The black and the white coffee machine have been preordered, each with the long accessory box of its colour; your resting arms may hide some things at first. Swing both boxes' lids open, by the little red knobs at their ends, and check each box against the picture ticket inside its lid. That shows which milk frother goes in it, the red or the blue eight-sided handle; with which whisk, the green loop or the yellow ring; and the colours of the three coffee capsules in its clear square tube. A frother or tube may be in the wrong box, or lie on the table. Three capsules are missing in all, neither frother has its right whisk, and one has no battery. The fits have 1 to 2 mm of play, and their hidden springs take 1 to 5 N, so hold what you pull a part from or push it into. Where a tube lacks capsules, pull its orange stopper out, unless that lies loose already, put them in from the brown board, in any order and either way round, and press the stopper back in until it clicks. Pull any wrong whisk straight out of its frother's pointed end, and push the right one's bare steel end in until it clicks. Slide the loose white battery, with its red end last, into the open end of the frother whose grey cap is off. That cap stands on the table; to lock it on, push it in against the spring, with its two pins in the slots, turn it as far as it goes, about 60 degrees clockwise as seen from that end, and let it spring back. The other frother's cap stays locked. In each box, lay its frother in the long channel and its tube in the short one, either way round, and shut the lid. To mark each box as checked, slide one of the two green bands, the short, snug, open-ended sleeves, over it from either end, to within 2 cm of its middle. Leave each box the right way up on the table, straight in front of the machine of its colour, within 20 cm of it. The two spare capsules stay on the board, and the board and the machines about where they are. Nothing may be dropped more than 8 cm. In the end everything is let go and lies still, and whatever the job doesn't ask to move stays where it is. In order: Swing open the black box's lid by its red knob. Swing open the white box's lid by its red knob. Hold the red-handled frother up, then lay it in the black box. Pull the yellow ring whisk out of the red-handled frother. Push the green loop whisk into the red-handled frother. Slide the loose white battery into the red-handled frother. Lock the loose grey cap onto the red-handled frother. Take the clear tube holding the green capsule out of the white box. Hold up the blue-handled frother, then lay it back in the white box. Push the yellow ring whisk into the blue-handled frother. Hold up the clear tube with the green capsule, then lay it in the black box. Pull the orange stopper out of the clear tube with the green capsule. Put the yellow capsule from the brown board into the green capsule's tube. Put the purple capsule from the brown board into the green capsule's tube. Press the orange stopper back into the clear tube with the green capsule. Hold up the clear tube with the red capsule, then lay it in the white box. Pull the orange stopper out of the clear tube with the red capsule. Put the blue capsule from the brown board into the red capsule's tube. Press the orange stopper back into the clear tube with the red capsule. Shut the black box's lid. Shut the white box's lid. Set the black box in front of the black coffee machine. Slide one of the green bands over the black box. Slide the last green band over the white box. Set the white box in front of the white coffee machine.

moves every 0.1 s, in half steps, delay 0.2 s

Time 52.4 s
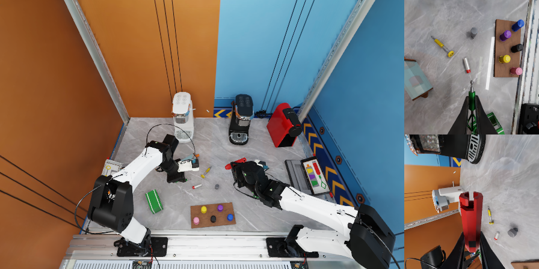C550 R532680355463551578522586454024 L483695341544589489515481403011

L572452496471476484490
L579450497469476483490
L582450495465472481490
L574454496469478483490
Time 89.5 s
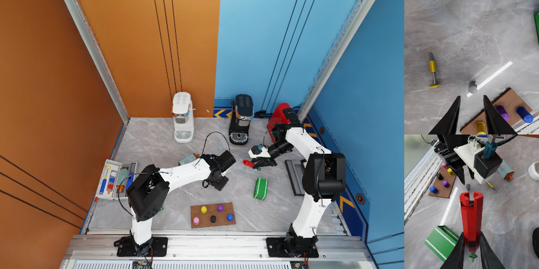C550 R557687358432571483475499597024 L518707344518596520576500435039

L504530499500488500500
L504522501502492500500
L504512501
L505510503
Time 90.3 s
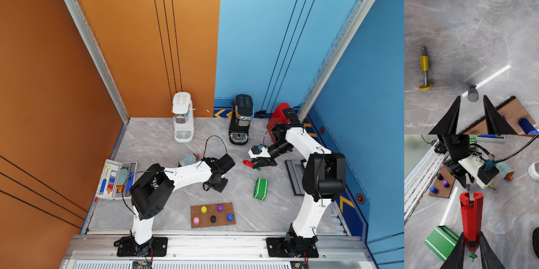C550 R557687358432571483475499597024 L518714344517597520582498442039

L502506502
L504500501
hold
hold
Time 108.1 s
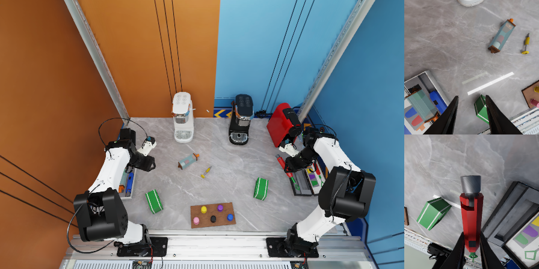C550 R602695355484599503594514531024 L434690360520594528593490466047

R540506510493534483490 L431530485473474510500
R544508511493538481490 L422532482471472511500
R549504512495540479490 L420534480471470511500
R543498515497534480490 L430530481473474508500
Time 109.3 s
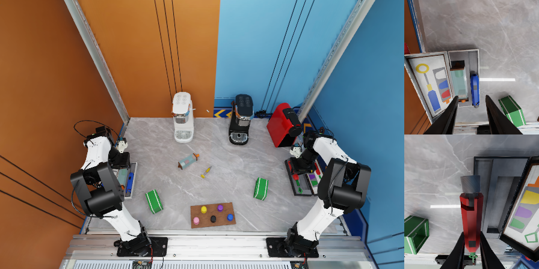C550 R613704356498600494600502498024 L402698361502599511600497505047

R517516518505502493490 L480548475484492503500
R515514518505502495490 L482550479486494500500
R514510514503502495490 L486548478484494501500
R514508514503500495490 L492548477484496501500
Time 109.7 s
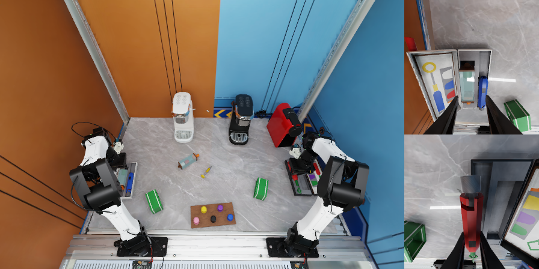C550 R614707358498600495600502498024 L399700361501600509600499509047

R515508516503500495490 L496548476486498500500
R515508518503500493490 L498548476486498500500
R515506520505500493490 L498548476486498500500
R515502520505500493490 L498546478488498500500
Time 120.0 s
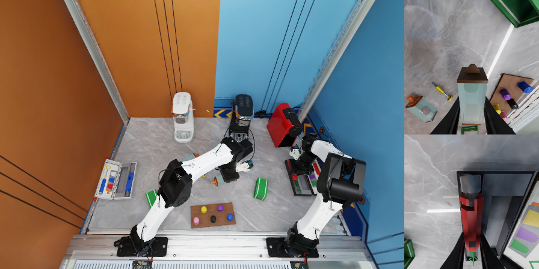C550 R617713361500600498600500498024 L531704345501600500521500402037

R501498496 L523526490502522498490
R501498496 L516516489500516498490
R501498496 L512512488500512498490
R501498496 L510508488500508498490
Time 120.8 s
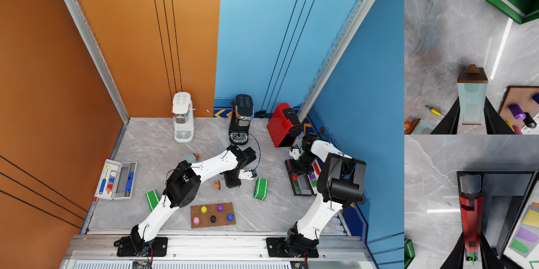C550 R617713361500600498600500498024 L533714345501600500510500401037

R501498496 L508502489
R501498496 L506502487
R501498496 L504498485
R501498496 L504494485
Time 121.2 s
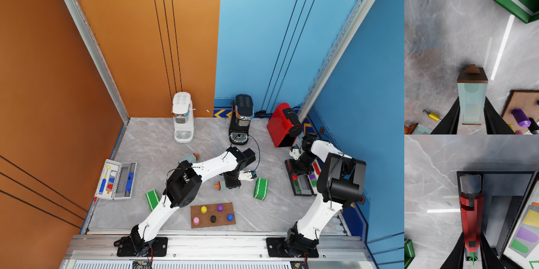C550 R617713361500600498600500498024 L533716345502600501510500401037

R501498496 L504494485
R501498496 L504494485
R501498496 L504492485
R501498496 L504492485
R501498496 L504494485
R501498496 L504494487
R501498496502500500514 L504494487498502500517
R501498496502500500510 L504494487498502500517
R501498496500500500509 L504494487498502498516
R504498499 L500494490
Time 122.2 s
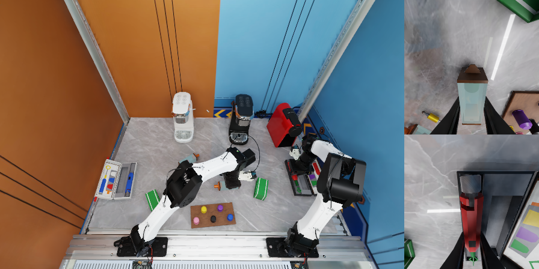C550 R616713360499600498600501498034 L534716345502600501510501400052

R504498499 L497492496
R504498499 L498488502
R504498499 L498488502
R506498499 L500488502
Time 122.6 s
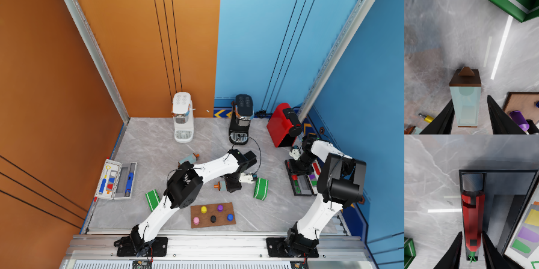C550 R616713360499600498600501498034 L534717343501600500509500400052

R504470497 L500458500
R506442497 L498430498500496498500
R492410499507508495500 L488406500502482498500
R479380522523516490500 L478396502502468500500
R451392534533518489500 L445416501500458502500
R427414540535518490500 L423440502500454502500
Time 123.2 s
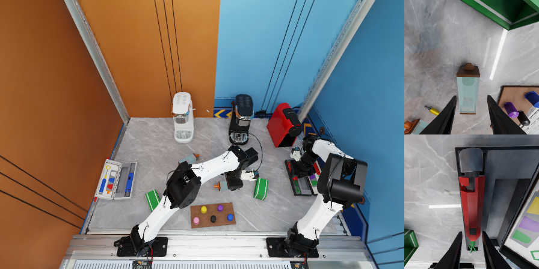C550 R615707356500600493600500493034 L534706343503600500515499401052

R423444541529514493500 L415464503499458504500
R426468534526516496500 L414482506500462502500
R431472537526518496500 L420494509502466500500
R428468542530518495500 L414500508502468500500
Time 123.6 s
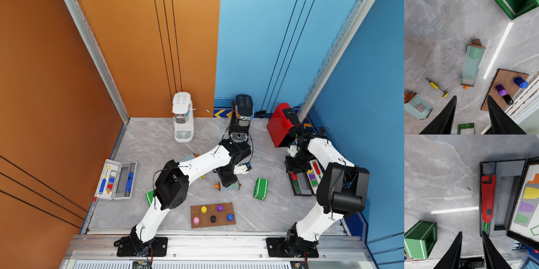C550 R603702357503600498599497489034 L521700342501600498534498406052

R447462547532514495500 L446494515506476497500
R447460547532516495500 L448492518509476494500
R443462546532516497500 L442496517509476494500
R430464546534516497500 L421500513506472497500
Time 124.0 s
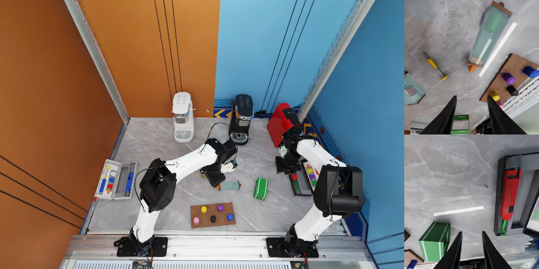C550 R595702357505600500599495485034 L510700343501600498545498411052

R440464544532512499500 L442494517508478497500
R440462544532514499500 L442494519508478497500
R439460546532516499500 L438498516508476499500
R428460546534516499500 L421502511504474499500
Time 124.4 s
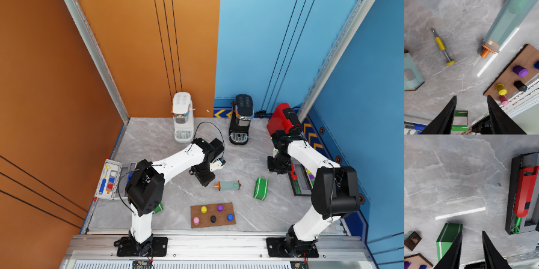C550 R586702358507600503598493481034 L499699343501600498555498417052

R436460545533512501500 L437498514506478499500
R437460547533514501500 L438496516506478499500
R435462549533516501500 L435498514506478499500
R423460551533518501500 L419502511504474501500
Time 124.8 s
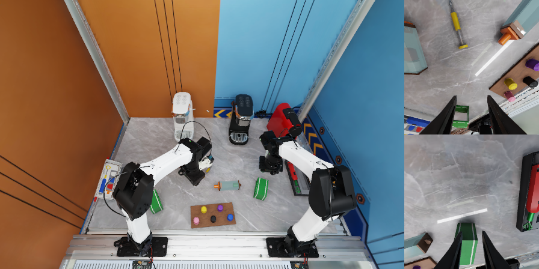C550 R577702358510599507597491477034 L488699344502600498565498424053

R431462552531512503500 L435500512506478501500
R432462554531514505500 L437498512506480501500
R427464550531516505500 L433500511506480501500
R415462552531516503500 L416502509504476501500
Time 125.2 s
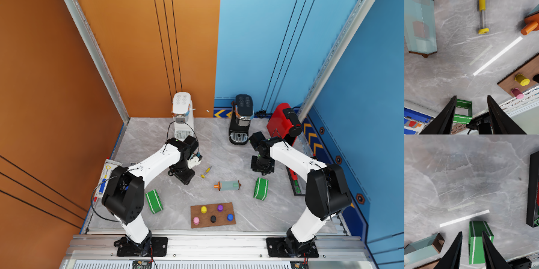C550 R568702359514598511595490472034 L475699344502600499574498433053

R425462549529512505500 L433500511504480501500
R426462546529514505500 L435500510504484501500
R426464542529516505500 L431502509504484501500
R414462544529516505500 L414504506503480504500
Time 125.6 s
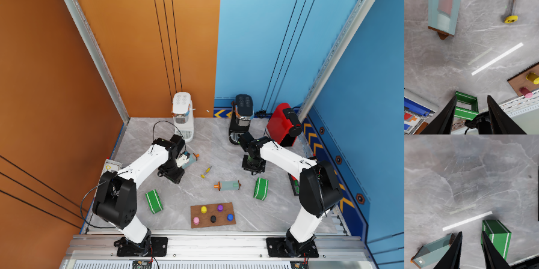C550 R559702361515598515594490468034 L465699345502600500582498442053

R425464538525510506500 L432500507503484504500
R427464536525512506500 L435500509505486503500
R427462536525514504500 L428502506503484504500
R415462538527516504500 L412502504503480504500
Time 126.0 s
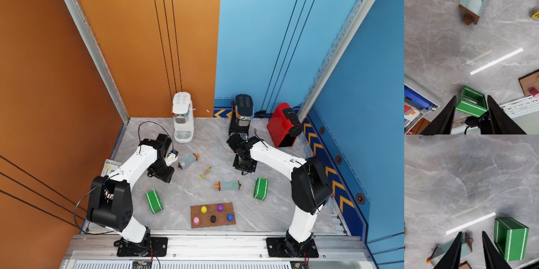C550 R549702363518597519592490463034 L453699346503600500588498453053

R426464532525512506500 L430500505503484504500
R428464528523512506500 L434500505503486504500
R426462528523514506500 L428502504501486504500
R412462534525514506500 L412502504501480504500
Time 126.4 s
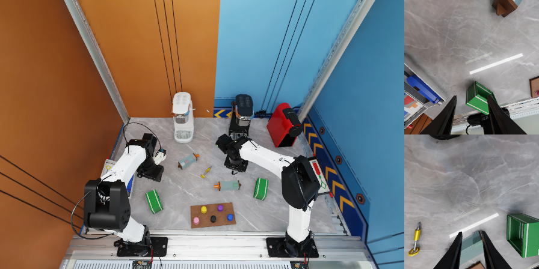C550 R539702364521595522591490459034 L441699347503600501593498464053

R426466528523510506500 L430502503501486504500
R427468522523512504500 L434502505501486504500
R427466522523514504500 L428502508501486504500
R413464528525514504500 L410502508501480504500
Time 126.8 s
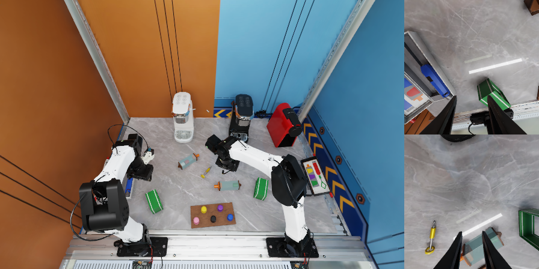C550 R531702365522594525589490456034 L431699346503600501596498474053

R429466522521510507500 L429502511501484504500
R428474518523512504500 L431508513501482504500
R432480517523514504500 L435514514501480504500
R423482523525516504500 L430516515501476504500
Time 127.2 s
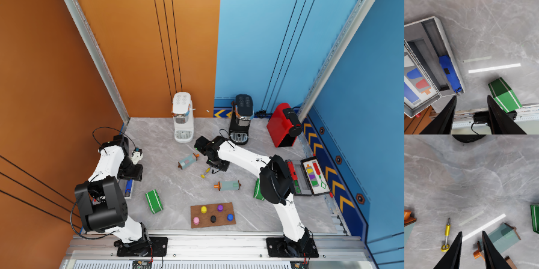C550 R521702367525593528587491452034 L420699346503600501599498485053

R434494515523514504500 L442520515501476504500
R449496512521512505500 L462520516501480506500
R465494512521512505500 L476520516501484506500
R468488517521510507500 L480520513501484506500
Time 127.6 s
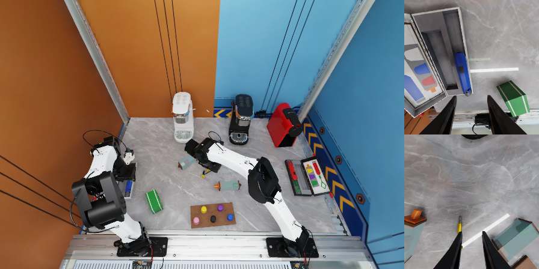C550 R513706368529591531584492446034 L412702347503600501600498498053

R465486520522508509500 L481522509499486504500
R462484518520506509500 L483522505499486504500
R460484517520504509500 L482524501496486503500
R460484517520504509500 L484526499496486503500
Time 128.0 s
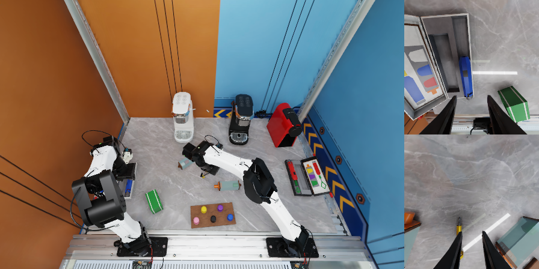C550 R512709368532589532581492443034 L411703348502600503600498502053

R462484516520504509500 L484526499496486503500
R464480516518502509500 L488524498496490503500
R466476516518502509500 L488520500496492503500
R468470517518500509500 L490516500496494503500
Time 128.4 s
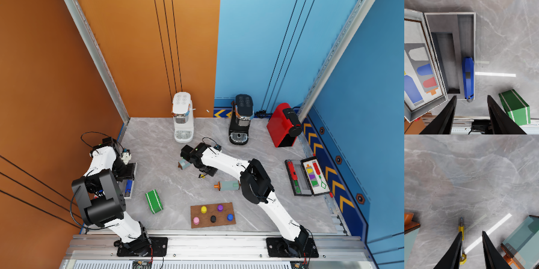C550 R511712368533589533580492441034 L410704348501600504600498507053

R468468517516500512500 L490516500496496503500
R470470515516500510500 L489516498494496503500
R470470515516500510500 L489516498494496503500
R474474512514500510500 L491514497494496503500
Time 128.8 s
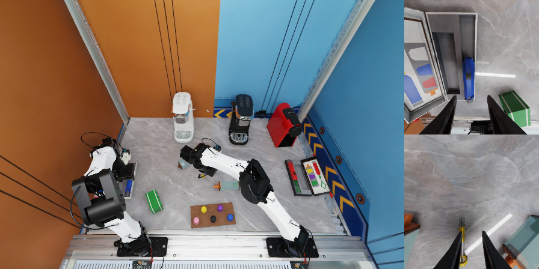C550 R510710369532588534580494440034 L410705349502600503600498508053

R481484507509500507500 L494508499
R491492506505500505500 L496502499
R495492507 L496500499
R497492505
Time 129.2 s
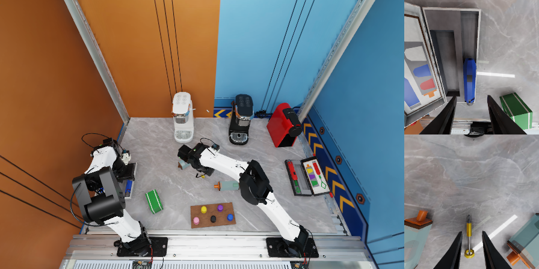C550 R507709370530587538580499441034 L409706349501600502600499509053

R500494502
R500494502
R502494502
R502494500
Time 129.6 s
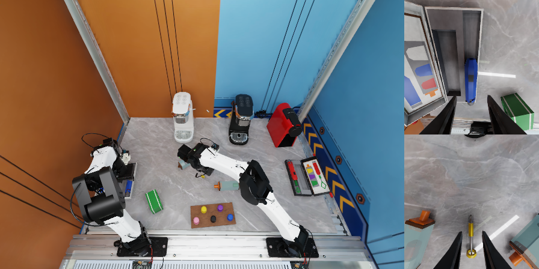C550 R507709370529587539580500441034 L409706349500600502600499510053

R502494500
R500494498
R500494498
R500494498
R502494500
R502494500
R500494498
R500496498
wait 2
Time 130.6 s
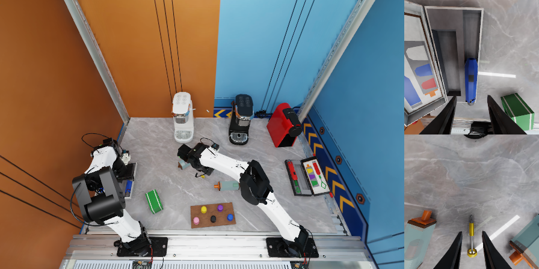C550 R507708370529587539580500441034 L409706349500600502600499510053

hold
R500510498 L498508500500502500493
R496520499 L496516501500504500493
R496530501 L496524501
R496540501500502498500 L496530501
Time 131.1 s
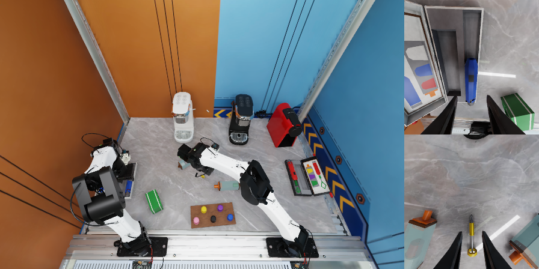C550 R507708370529587539580500441034 L408707348501600501600499510046

R498546500 L498530502
R498548500 L497526505
R500552500 L497520507
R498552500 L497518507
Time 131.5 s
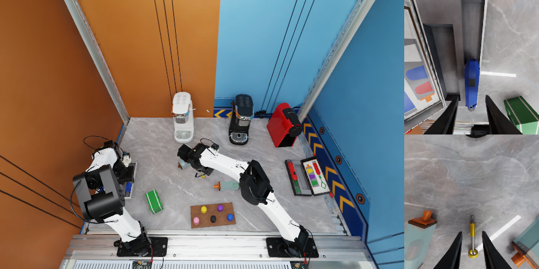C550 R506710370528587540580501441034 L408711348501600500600499509046

R498552500 L499518506
R500556500 L499520504
R502556498 L499518504
R502552498497502494500 L498512502
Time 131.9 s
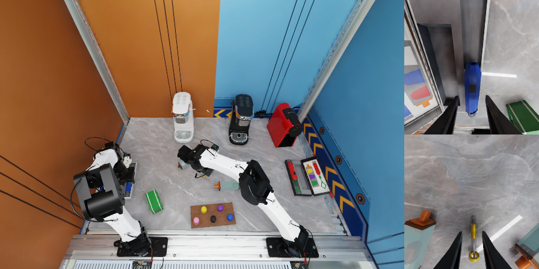C550 R506711371527587540580502441034 L408714348501600501600499509046

R502546498 L500508502
R502546498497502494500 L500504502
R504546497497502494500 L500504502
R504546497495502495500
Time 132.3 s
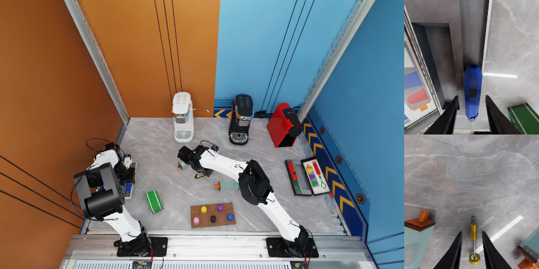C550 R506712371527587540580503440034 L408715348501600501600499509046

R503542495495500495500
R504528497
R502510498
hold
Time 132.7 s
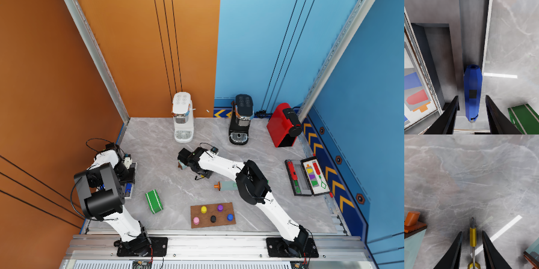C550 R506718370530587538580499440034 L408715348501600501600499508046

R498496500
R498496500
R500496500
R500496500
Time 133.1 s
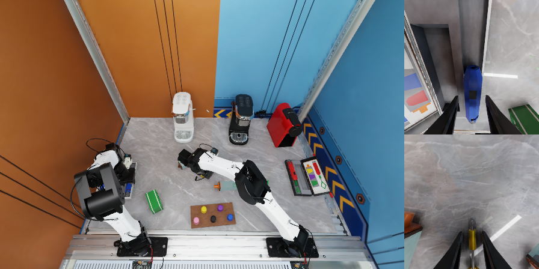C550 R506718371530587539580499440034 L408715349500600502600499508046

R500496500
R500496500
R500496500
R500496500
R500496500
R500496500
R500496500
hold
R500496500
hold
R500496498
hold
R500496498500500500466 L500500500500500500460
R500496500500500500466 L500500500500500500460
R500496500500500500486 L500500500500500500474
R500498500500500500491 L500500500500500500476
R500498498500500500491 L500500500500500500476
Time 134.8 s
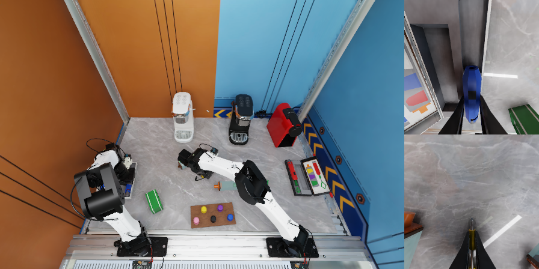C550 R506718371529587539580500440010 L408715349501600502600499508025

R500498500500500500491 L500500500500500500476
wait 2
R500466500 L500470498
R500436498 L500438498
R506396489 L516402501502504502490
R513368480 L532372507509508503490
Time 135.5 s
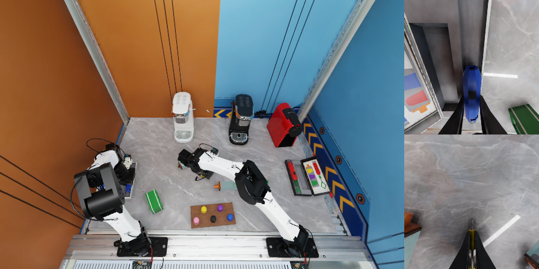C550 R507716370531587538580498440010 L408714348501600500600499508025

R522380470501484506491 L552392506515520508490
R523406464502470510491 L565426502518532511490
R519446467500458512491 L568460497518538513490
R501474480501450518491 L564478498519542517490
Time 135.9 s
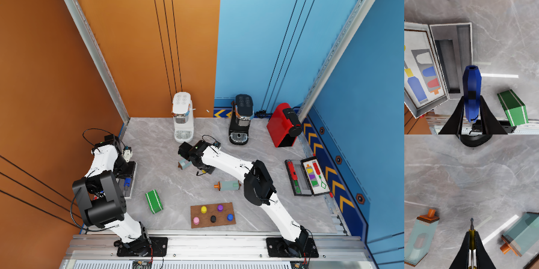C550 R512697365526588540584500446010 L416698350498600509600503496025

R483490493502448522491 L558482509525542518490
R479494497502446524491 L554476520532544521490
R476488502504444526491 L551472528536544521490
R479482505504444528491 L552470532536544521490
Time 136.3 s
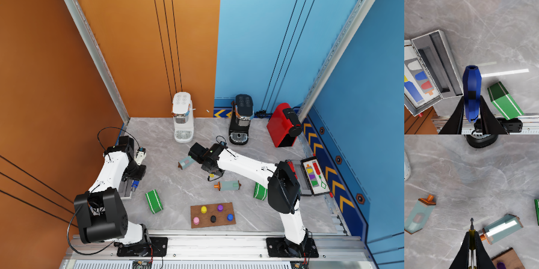C550 R515695358510591541594504467010 L428697347494598517596511473025

R479478505506444527491 L554470534536544521490
R478476502506444527491 L554470534536544521490
R477478498506444527491 L556470534538542520490
R477478498506442527491 L556468534540542520490
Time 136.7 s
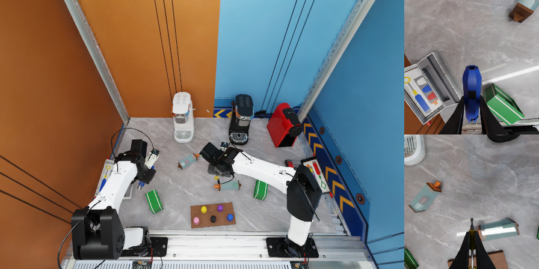C550 R517693356491591539599513491010 L438696348492595531585523452025

R479476495506442527491 L556464535539542518490
R479476495506442527491 L557462537541542518490
R479474493506440527491 L559460539541542518490
R478474491506440527491 L561460539541542518490
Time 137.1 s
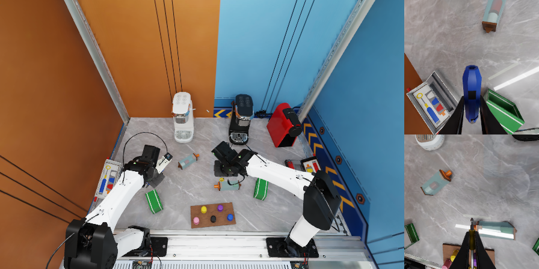C550 R519690353473590534596523515010 L448695349494589545569536437025

R480474489504440528491 L563458538541542516490
R482474487505440530491 L563456538543542515490
R483474484505440530491 L565454538543542515490
R485474480507438529491 L569452538545544513490
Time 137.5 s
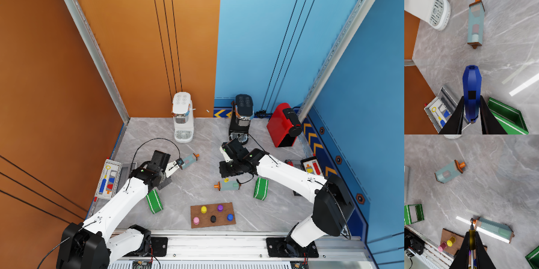C550 R521688351458588524587532537010 L457694350499582557548550428025

R486472478507438529491 L569448540545544513490
R488474476504438528491 L571448537544544511490
R492476473504438528491 L573444537544544511490
R493476471502438528491 L575444537546544509490
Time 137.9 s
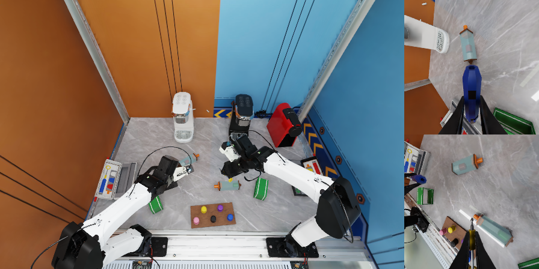C550 R522686348445583511572540557010 L467692352508575566524562426025

R488472474502440528491 L576442534546544509490
R482472479502440528491 L578442534546544509490
R463476494502452524491 L576442532544542507490
R452486504501464520491 L570446531539538506490
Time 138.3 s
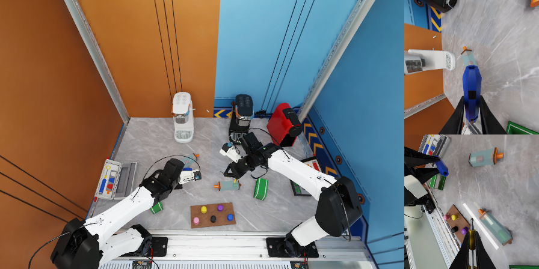C550 R523683345437578498554545571010 L476691353518568572504572431025

R449490510501476516491 L561450529535532502490
R457490511500484514491 L549454525528524498490
R461490506500488512491 L546456521526522496490
R467492507500492512491 L543458517521520495490
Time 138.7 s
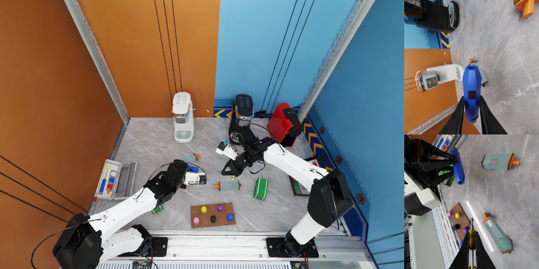C550 R520682346435575490543547577010 L482688356525561575488579440025

R467494509498492511491 L543460515521520495490
R469496511498494511491 L543462513519518495490
R467496511500494510491 L543462513519518493490
R469496509500494510491 L542462511519518493490
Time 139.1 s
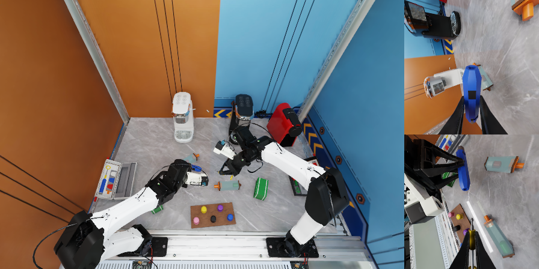C550 R518682347435575489541547578010 L486687357530558576481582446025

R467494509500496510491 L538462512519516493490
R472494513500496510491 L534462511517512491490
R473496510500496510491 L528466512515508490490
R476494512500496510491 L524466510512506488490
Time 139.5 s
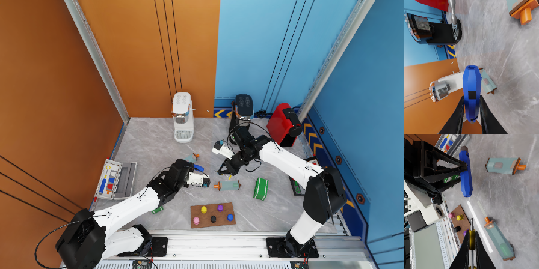C550 R516682346435575489541547578010 L488687357533556576476583449025

R478496512500498510491 L522466511512506488490
R477496510498498511491 L520468509510506488490
R477496510498498511491 L520468509510504488490
R479496509499498508491 L518470509510502488490
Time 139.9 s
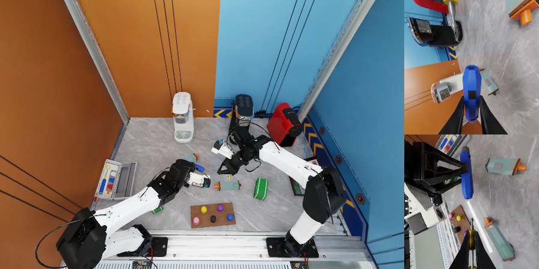C550 R516682347434574488540548578010 L489686357535555576476584451025

R485494506501498508491 L513474508509502491490
R490494504 L509482505505502493490
R496496501 L505490503
L500494502
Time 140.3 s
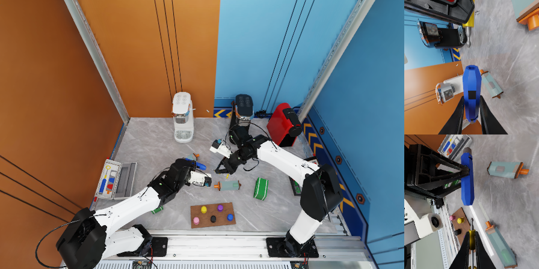C550 R513681348431572488538549578010 L491683358538551577479586454025

L500496502
L498496502
L498496502
L498496500
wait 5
R496498499
R489496498
R488496498
